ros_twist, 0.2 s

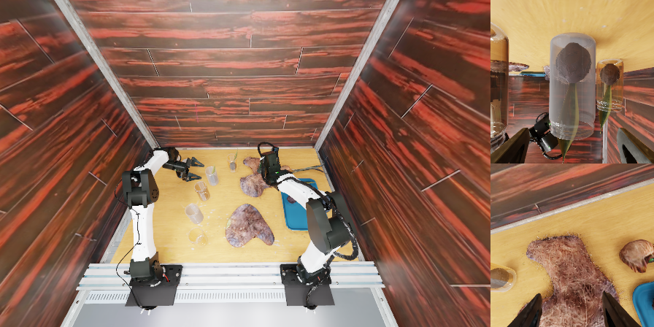R 473 -186 152, 80 -3 -61, -18 -96 -20, 59. L 468 188 107, 0 -90 -43, 100 0 -1, 83. Camera -46 -66 797, 64 0 -77, -1 -100 -1

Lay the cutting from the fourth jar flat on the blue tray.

right_twist: {linear: {x: -0.019, y: 0.257, z: 0.030}, angular: {x: -0.24, y: -0.44, z: 0.36}}
right_gripper: {position: 0.060}
left_twist: {linear: {x: 0.000, y: 0.000, z: 0.000}, angular: {x: 0.00, y: 0.00, z: 0.00}}
left_gripper: {position: 0.084}
